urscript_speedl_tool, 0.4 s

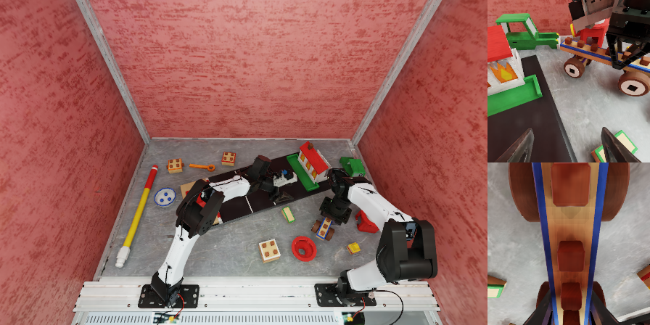R 345 817 372, -1 100 -1, 83 0 -56, 31. L 204 791 486, 91 41 -5, -5 0 -100, 66. Camera 886, 1 78 63, 100 -1 0

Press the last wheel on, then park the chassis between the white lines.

speedl(in_tool([0.001, 0.000, 0.006, 0.00, 0.00, 0.00]), a=5) # right
rq_move(255) # right
speedl(in_tool([0.000, 0.000, 0.000, 0.00, 0.00, 0.00]), a=5) # left
rq_move(75) # left
